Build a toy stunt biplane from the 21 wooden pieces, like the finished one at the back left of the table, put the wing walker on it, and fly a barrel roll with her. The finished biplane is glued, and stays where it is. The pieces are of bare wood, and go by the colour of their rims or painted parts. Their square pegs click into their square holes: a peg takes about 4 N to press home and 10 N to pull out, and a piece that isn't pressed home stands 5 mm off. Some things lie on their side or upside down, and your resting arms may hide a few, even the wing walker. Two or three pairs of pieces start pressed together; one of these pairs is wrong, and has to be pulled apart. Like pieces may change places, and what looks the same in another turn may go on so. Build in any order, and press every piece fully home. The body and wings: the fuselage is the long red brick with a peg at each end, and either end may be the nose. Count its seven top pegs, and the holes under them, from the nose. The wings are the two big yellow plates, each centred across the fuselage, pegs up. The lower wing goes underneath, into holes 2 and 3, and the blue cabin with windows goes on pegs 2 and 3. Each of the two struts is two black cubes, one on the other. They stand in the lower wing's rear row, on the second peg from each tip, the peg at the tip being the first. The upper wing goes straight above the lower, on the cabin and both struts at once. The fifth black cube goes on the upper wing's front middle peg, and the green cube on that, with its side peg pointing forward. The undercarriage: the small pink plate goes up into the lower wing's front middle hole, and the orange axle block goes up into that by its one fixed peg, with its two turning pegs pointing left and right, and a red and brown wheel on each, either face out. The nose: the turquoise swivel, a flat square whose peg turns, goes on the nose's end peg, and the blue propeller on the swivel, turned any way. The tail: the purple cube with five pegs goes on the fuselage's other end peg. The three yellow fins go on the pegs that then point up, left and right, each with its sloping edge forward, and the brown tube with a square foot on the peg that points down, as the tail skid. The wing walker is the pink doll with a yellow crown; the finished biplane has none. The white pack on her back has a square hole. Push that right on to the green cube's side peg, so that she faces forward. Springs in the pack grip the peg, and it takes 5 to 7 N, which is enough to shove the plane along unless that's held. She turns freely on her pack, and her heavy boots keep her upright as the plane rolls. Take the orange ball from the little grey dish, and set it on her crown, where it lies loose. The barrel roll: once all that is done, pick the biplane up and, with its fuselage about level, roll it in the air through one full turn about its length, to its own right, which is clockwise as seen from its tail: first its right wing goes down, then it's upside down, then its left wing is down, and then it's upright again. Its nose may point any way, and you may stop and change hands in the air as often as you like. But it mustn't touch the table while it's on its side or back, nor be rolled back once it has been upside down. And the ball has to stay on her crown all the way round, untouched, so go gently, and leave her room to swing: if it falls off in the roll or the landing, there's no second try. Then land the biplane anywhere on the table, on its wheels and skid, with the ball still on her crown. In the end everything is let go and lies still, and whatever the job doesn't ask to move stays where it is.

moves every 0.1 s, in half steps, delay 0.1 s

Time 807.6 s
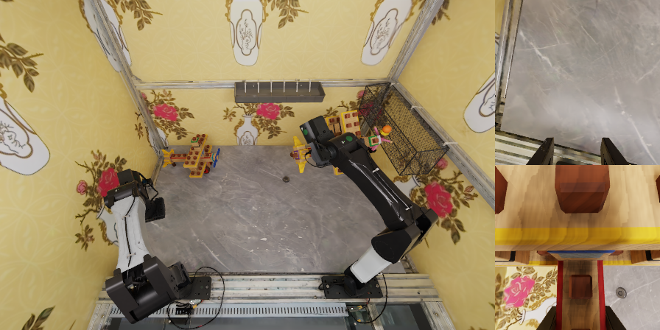C550 R570634387539559571517571432031 L413676342494597525597499526037

R548362503555522492490
R555350502559526494490
R553360499556524494490
R561340503563528496490
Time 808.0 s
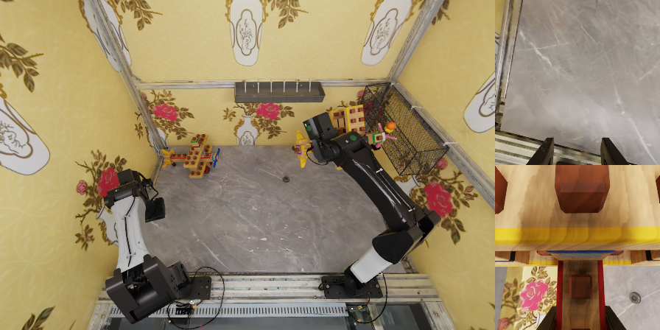C550 R572629389541553574515576437031 L413676342494597525597499526037

R556350497559526494490
R551360493553524493490
R555346492560526496490
R551354490556526497490
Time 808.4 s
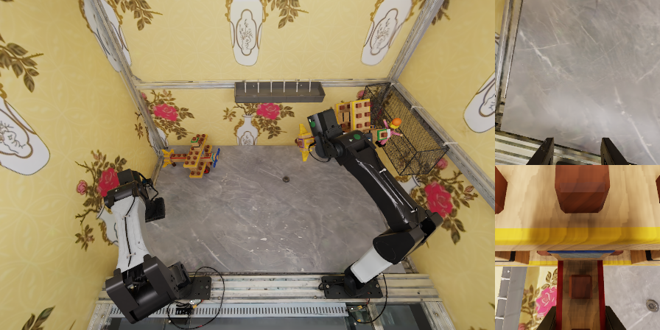C550 R574624390543548577514581442031 L413676342494597525597499526037

R550360489553524496490
R556342484559528497490
R553352483554526498490
R551360480552524498490
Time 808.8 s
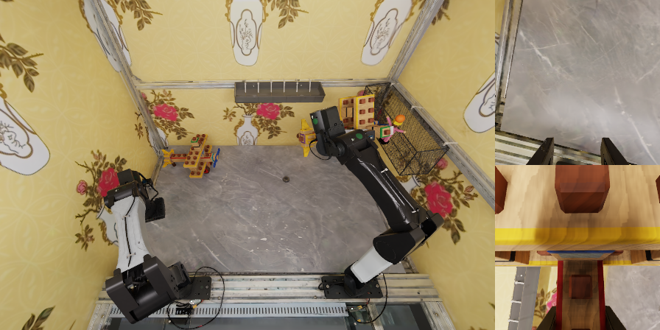C550 R575619392545542579512585448031 L413676342494597525597499526037

R556346481558528500490
R551358480554526498490
R548364477550524499490
R554346475558528500490
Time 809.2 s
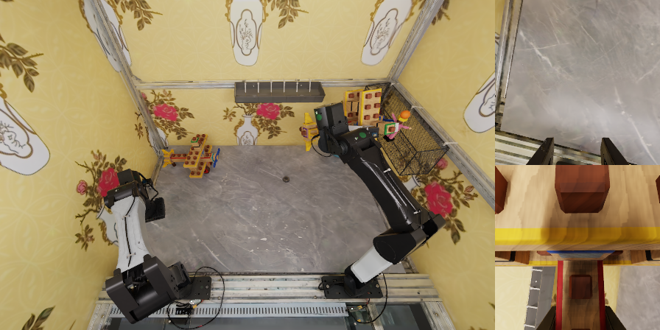C550 R577615393547537580511588453031 L413676342494597525597499526037

R553354473554526501490
R550362473551524500490
R555346469557528501490
R551356468552526502490
